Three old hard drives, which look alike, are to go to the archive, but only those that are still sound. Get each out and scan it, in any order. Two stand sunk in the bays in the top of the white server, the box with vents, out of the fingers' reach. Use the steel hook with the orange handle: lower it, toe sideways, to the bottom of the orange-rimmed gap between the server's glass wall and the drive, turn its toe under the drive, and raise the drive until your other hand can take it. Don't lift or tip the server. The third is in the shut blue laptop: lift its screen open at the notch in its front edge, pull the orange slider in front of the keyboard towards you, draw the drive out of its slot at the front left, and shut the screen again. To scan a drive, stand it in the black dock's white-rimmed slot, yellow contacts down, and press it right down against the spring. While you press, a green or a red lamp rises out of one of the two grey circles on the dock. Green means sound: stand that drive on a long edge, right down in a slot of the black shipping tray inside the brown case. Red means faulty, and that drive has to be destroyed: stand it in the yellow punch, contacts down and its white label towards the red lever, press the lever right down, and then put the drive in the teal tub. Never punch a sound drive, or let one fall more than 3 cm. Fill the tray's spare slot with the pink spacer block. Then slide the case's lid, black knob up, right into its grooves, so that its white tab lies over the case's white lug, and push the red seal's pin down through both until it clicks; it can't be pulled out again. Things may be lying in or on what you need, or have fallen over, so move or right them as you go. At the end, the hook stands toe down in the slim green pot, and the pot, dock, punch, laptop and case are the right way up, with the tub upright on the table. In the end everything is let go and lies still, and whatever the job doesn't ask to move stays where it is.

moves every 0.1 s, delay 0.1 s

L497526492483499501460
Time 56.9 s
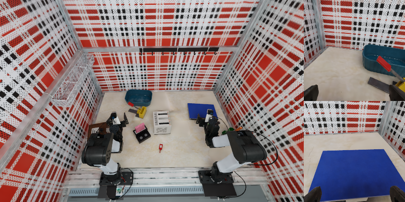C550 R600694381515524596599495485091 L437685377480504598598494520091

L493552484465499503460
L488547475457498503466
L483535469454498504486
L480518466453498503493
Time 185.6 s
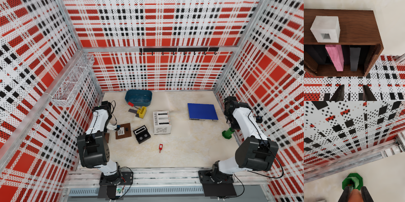C550 R641673342571570495476518405013 L409691344450587496512502401023

R500467499499500500490
R500481499
R500492499497500500490
R500501499496500501490
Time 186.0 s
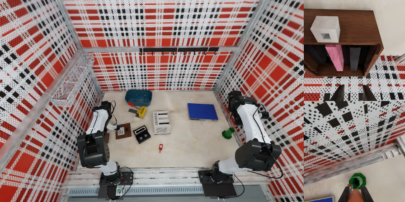C550 R641660342572570497476521405013 L409691344450587496512502401023

R500501500496500500490
hold
R501501502
R501500503
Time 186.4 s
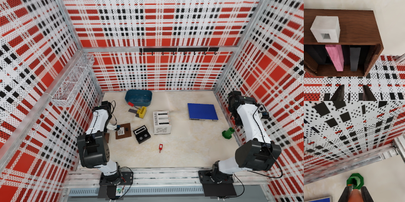C550 R641661342571570496476519405013 L409691344450587496512502401023

R501499502
hold
hold
hold
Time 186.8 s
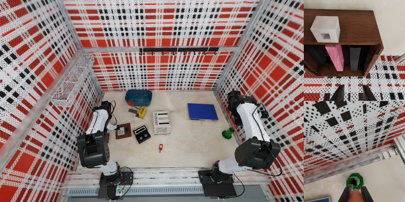C550 R641661342571570495476517405013 L409691344450587496512502401023

R491500501497493504490 L515501502504498492513
R482502502493485508490 L531503504508497483513
R469501504490476513490 L552499508513497474508
R459500506489469516490 L567493511518497468500
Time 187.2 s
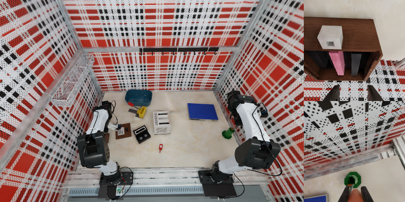C550 R640662343569572496482512402014 L413692345457590498513504401036

R450495506489462518490 L581483514521497461500
R445494506489458518490 L589478515522498456500
R441494507490453518490 L595476516519500452500
R439495507490451517490 L598475516517502449500
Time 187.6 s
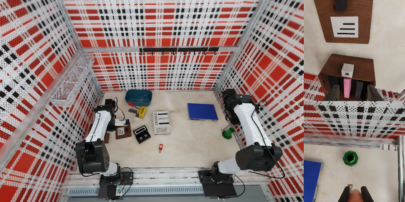C550 R626660346557582510518500402014 L434688350488598516517518403036

R439495507492449516490 L599473516513504448500
R438494508493448515490 L599470517512505447500
R438493509495448513490 L599469515508508446500
R438492509497447512490 L597468513505511446500
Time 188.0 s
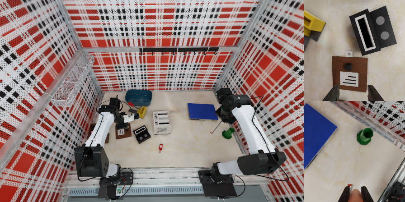C550 R608658348536590524562496422014 L461683354533591527522520405036

R438492509500446511490 L592471510500514449500
R438490509502446511490 L588476508496516452500
R437488511506445511490 L576482505494516459500
R436486512508445511490 L565483502494515465500
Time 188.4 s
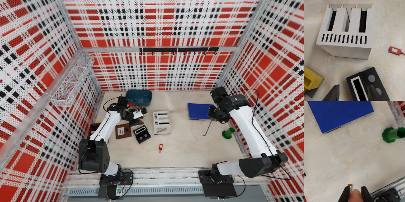C550 R593658350516594531590498457014 L484678358567570522519513403036

R436485512510444511490 L548485501495512473500
R435483512512444511490 L537487500496510479500
R434482512515444511490 L523488499498506486500
R433483512516444510490 L514487499500504489500
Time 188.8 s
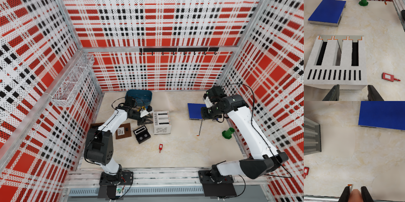C550 R575655352489593536599507514014 L501677359585552508509500400036

R433483512518444510490 L508487499502503492500
R433483512519445511490 L506489499502503493500
R434483512521445512490 L506490499501503494500
R433481510522445512490 L505491499501502494500
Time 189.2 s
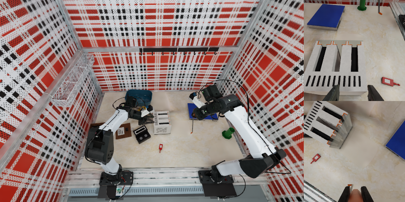C550 R559653354466588534579507561014 L502676359587549507508500400036

R434480509524447513490 L505492499501502495500
R435480508524448514490 L503494499501501497500
R441481506523454514490 L502497499
R446481506521458514490
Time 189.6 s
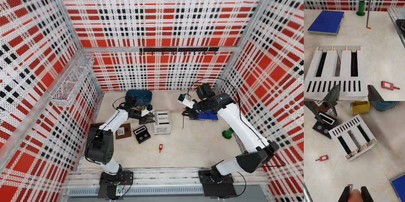C550 R544652356446580526541499591014 L504674359589545506507500400036

R454482505519467513490
R460482506516473513490
R471491501511481511490
R478498498507486509490
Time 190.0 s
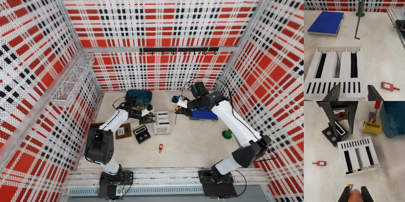C550 R534652358436574519516488598014 L504674359589545506507500400036

R483499496504490508490
R486499495502492507490
R487494495502494508490
R487493495502494508490
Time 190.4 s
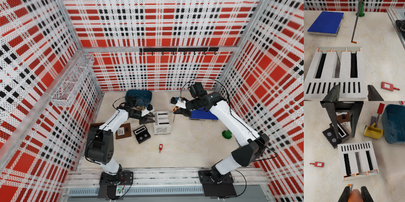C550 R532653358434573518509484598014 L504674359589545506506500400036

R488494495501494508490
R488493494501494507490
R490493495501495507490
R493494496501497505490
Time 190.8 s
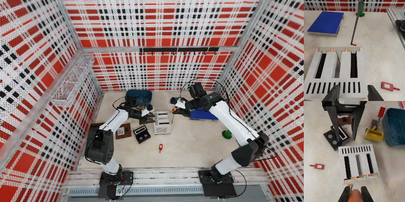C550 R531653358432571517508484598014 L504674359589545506506500400036

R496495497501498503490
R499495498
R500495498
R501497499
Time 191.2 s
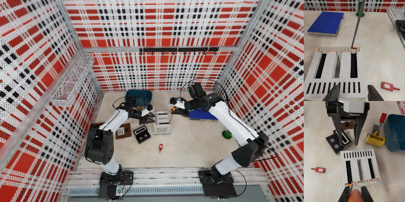C550 R529652357428568515505484599014 L504674359589545506506501400036

hold
hold
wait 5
R502502502500501500490
R502503505500501501490
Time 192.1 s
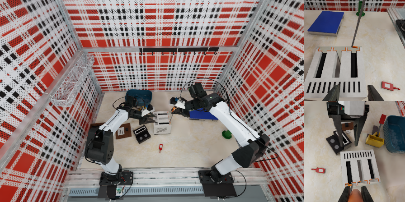C550 R529651357428568515505484598014 L504674359589545506507501400036

R502508506
R502513506498501501490
R501518506497500501490
R500519507497500501490
R500523509496501501490
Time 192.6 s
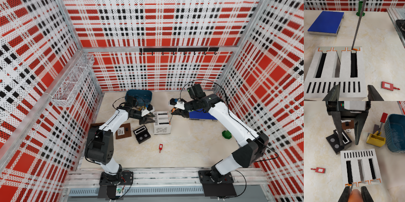C550 R529654357428568514505484599014 L504674359589545506507501400036

R500527510495501501490
R500531512493501501490
R500534514493501501490
R499536516493501501490
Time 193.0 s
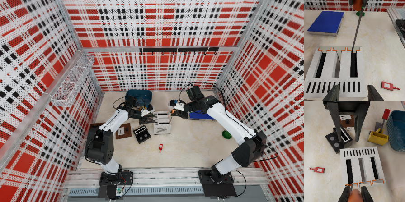C550 R529659358428568513505487599014 L504674359589545506507501400036

R498537516494500501490
R499539512495500501490
R501543508495500500490
R501541505496500500490
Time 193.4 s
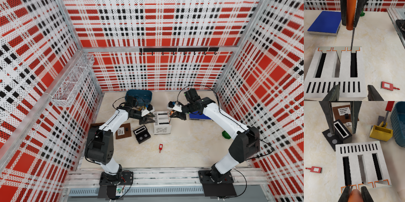C550 R528670362428569510506492600014 L504674359589545506507501400036

R501535505497500500490
R501528505497501501490
R502525503496501501490
R502520503496501501490
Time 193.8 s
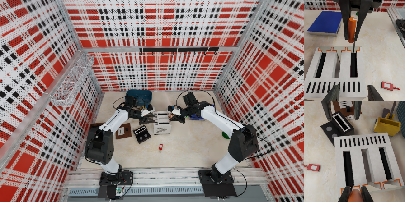C550 R529678361428569508505494600014 L504674359589545506507501400036

R502516503496501500490
R502513503496501500490
R502512502496501500490
R503510509496511501490
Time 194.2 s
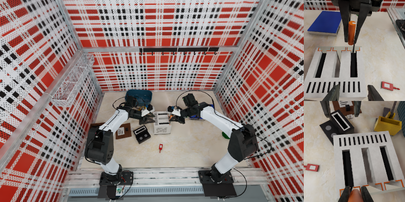C550 R528680361428569508505494600014 L504674359589545506507501400036

R503509516496520501490
R506507516496531501490
R509500515498538501490
R510496510500543501490
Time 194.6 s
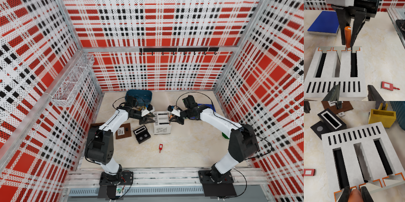C550 R529683364430569517522499598013 L504674359589545506507501400036

R512497510500547501490
R514497511499550502490
R516498511499552502490
R518499510499553503490
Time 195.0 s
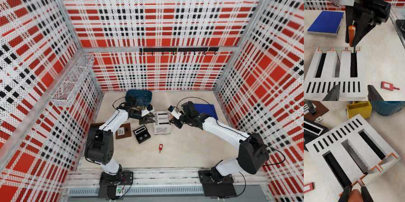C550 R530683362439570538552499585013 L504674359589545506507501400036

R519500508500553502490
R519500506500550502490
R518500505501548501490
R515500505501542501490
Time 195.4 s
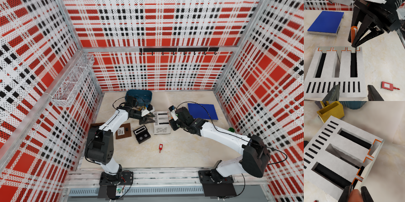C550 R531683361462571560585502552014 L504674359589545506507501400036

R511499506501536500490
R508498507502528500490
R505497506502521500490
R505497506503515500490
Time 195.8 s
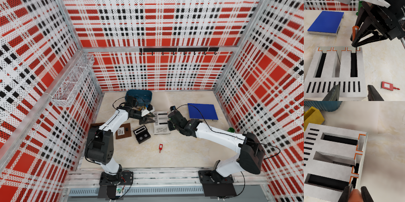C550 R532683361479571567596502528014 L504674359589545506507501400036

R505497506503511500490
R504497506503508500490
R503497506503506499490
R503497506503505499490
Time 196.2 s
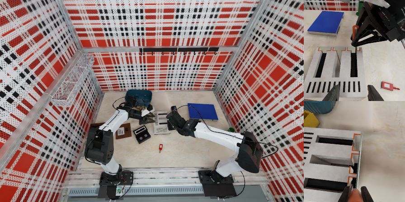C550 R532683361484571568598504519014 L504674359589545506507501400036

R502497506503504499490
R502498505502507501490
R502498503501510504490
R502499502501509505490
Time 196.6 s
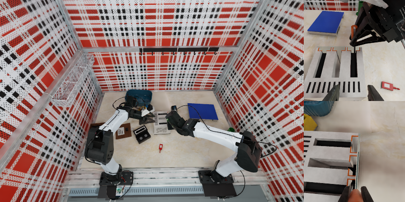C550 R532683362486570570599503516014 L504674359589545506507501400036

R502499500500507504490
R501499500500504503490
R500499500501502502490
hold
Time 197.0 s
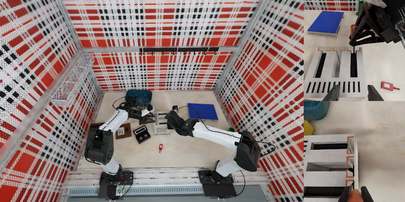C550 R533683362489570571599507508014 L504674359589545506507501400036

R499498500
R499497500
R499495500
R499493500
R500491500
R499490501501501500490
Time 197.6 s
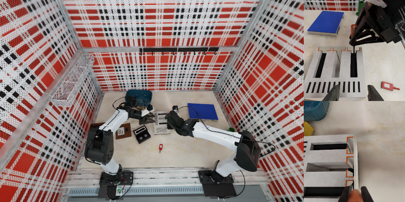C550 R533683362490570571599507507014 L504674359589545506507501400036

R499489501
R498488501
R497489501
R497490502
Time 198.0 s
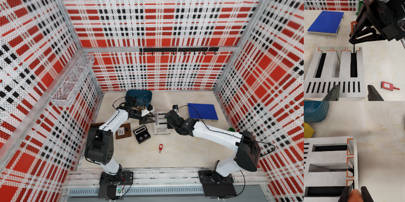C550 R533681362491570571600507507014 L504674359589545506507501400036

R497491502
R498493502
R498493502
R498493502
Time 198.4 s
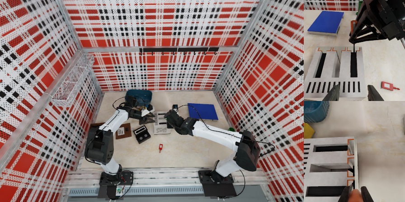C550 R533681362491570571600506506014 L504674359589545506507501400036

R498494502
R498494502
R498495502
R498495502
R498496501
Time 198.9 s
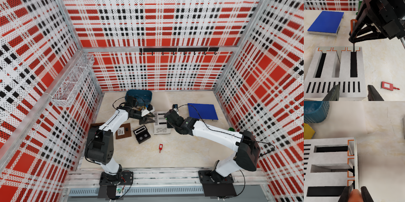C550 R533680362491570571600506506014 L504674359589545506507501400036

R498497501
R498497501
R498497501
R498497501
R498497501
R498498501
R498498501
R498498501
R498498501
R498498501
R499498501
R500493500501499500490
R502488498500499498490
R503482498
R503479498
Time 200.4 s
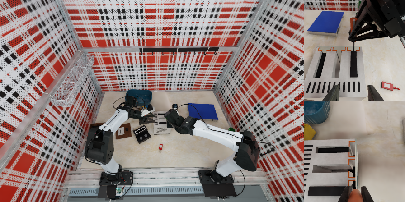C550 R532678363491570571600505507014 L504674359589545506507501400036

R504480497
R504481496
R505482495
R505482495498501499490
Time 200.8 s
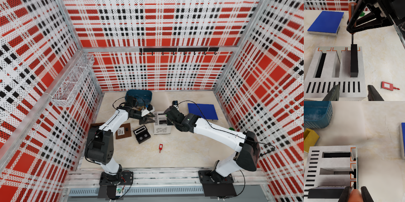C550 R532672363491569572600505508014 L504674359589545506507501400036

R505482495
R505482496
R503483497
R501484498499501500490
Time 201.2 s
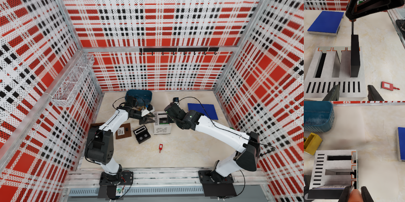C550 R532663363491568572600505508014 L504674359589545506507501400036

R501493498
hold
R500503499
R500503499
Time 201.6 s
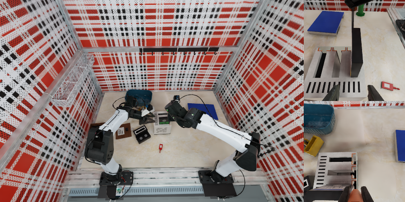C550 R532660363491568573600505508014 L504674359589545506507501400036

R500503499
R500503499
R500503499
R500503499
R500503499
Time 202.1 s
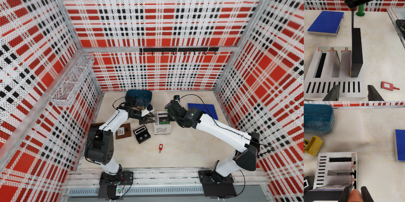C550 R532660363492568573600505507014 L504674359589545506507501400036

R500503499
R500503499
R500503499
R500503499
R500503499 L510504503501499499500
R500503499 L520507506502498499500
R500503499 L525510506502499499500
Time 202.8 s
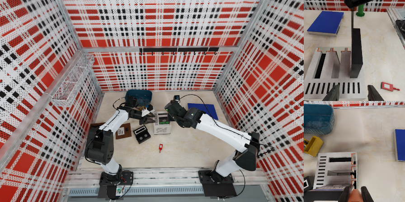C550 R533660363492568573600505506014 L504674359589545506507500400036

R500503499 L525510508
R500503499 L520511509501498500500
R500503499 L516515507499498501500
R500503499 L510513507
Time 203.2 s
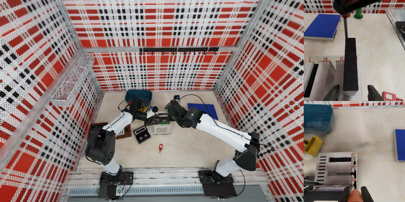C550 R533660363492568573600505506014 L513676357590544505505501400036

R500503499 L505510508
R500503499 L502507508
R500502499 L501507508
R500502499 L501508507
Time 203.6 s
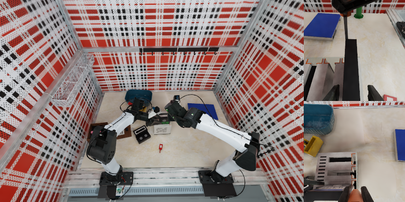C550 R533660363492568573600505506014 L514678357590544505505500400036

R500502499 L501508506
R500502499 L500507505500499501464
R500502499 L500503503500500501464
L500501502501500500485
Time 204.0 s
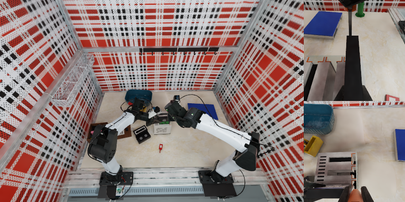C550 R533660363492568572600505506014 L515679359589545506506500400015

L500501501500500500486
L500501500500500500486
L500500500500500500486
R501500499499499499490 L499499499499500503490
R502498498498499498490 L498498498498500505490
R503495497498499498490 L499494498498500506490
R504492497498499497490 L499491497498500506490
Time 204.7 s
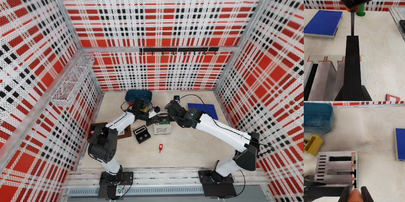C550 R532660362492569572600505507014 L515679359588546506506500400015

R503486498 L498485496499500504490
R504481499 L498481496499501503490
R504478500 L495477496
R504477500501500499490 L493475496
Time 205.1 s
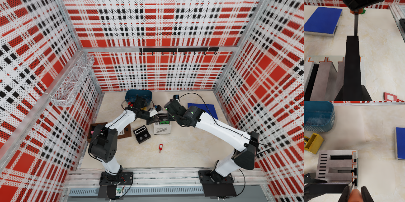C550 R532658362492571570600504507014 L515677359587550505507499400015

R504478500 L490473497501500501490
R503479501502500500490 L488470499502500500490
R503483501 L489475499
R504487501 L491479498
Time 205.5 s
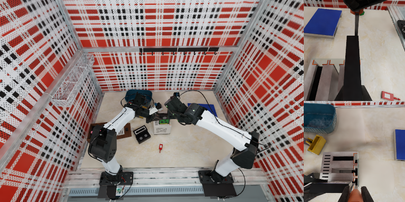C550 R531654362490571570600506508014 L514672360586551504506498400015

R506491501 L495484495
R507492501502501497490 L496485496503500499490
R507492502502502497490 L496484497504500499490
R507493502502502498490 L496486497503500499490
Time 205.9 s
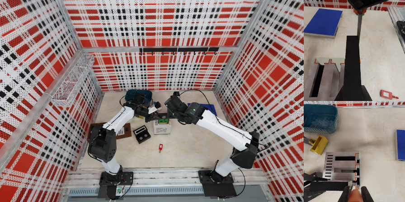C550 R531653362489571570599507508014 L513671360586551504506497400015

R507495502502502498490 L496488498
R506499503502502497490 L497492499
R505500502501501497490 L499493500
R504501501 L500494500
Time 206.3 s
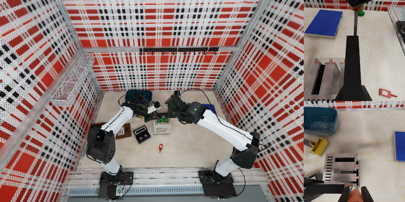C550 R531651362490570571599506508014 L512669359586551505507499400015

R503502500 L501495500
R502502500 L501495501
R501503500 L501496501
R500502499 L501496501
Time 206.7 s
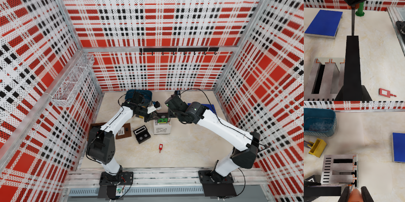C550 R532650362492569572600505507014 L512668359586551505507499400015

R500502499 L501497501
R499502499 L501498501
R499502499 L501498501
R499502499 L501499501
L501499501
hold
R499502499
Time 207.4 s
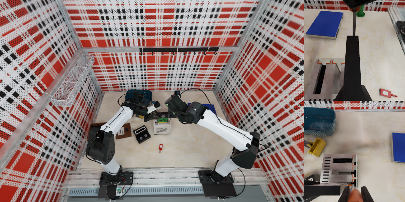C550 R532650362492569572600504507014 L512668359586551506507500400015

hold
hold
hold
L493490499500497497490
L485481499500493495490
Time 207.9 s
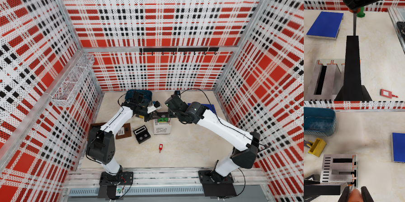C550 R532650362492569571600504507014 L512667359586550506507500400015

L465478496503486493490
L449483491504481491490
L437507488503478491490
L434525490503477491490
